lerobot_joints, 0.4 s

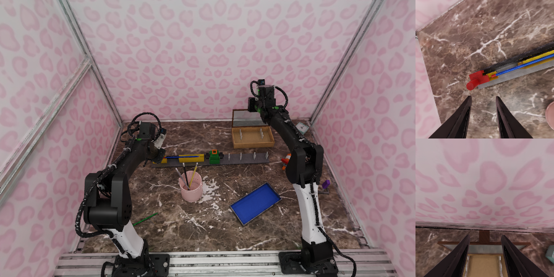R joints 13 141 135 -24 10 4, 672 -191 209, 87 2 -49, 2 -100 0, 55. L joints -2 100 72 -35 -3 20, 422 295 115, 47 3 -88, -33 -92 -20, 42. Camera -117 58 883, 63 0 -77, -1 -100 -1
{"right_j1.pos": 12.5, "right_j2.pos": 140.6, "right_j3.pos": 135.2, "right_j4.pos": -24.0, "right_j5.pos": 10.2, "right_j6.pos": 4.3, "right_grip.pos": 59, "left_j1.pos": -2.0, "left_j2.pos": 100.0, "left_j3.pos": 72.3, "left_j4.pos": -34.9, "left_j5.pos": -2.8, "left_j6.pos": 20.3, "left_grip.pos": 45}

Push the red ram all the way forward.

{"right_j1.pos": 12.4, "right_j2.pos": 140.6, "right_j3.pos": 134.9, "right_j4.pos": -23.8, "right_j5.pos": 9.8, "right_j6.pos": 4.3, "right_grip.pos": 60, "left_j1.pos": 2.2, "left_j2.pos": 99.0, "left_j3.pos": 72.1, "left_j4.pos": -33.3, "left_j5.pos": 0.1, "left_j6.pos": 0.3, "left_grip.pos": 45}
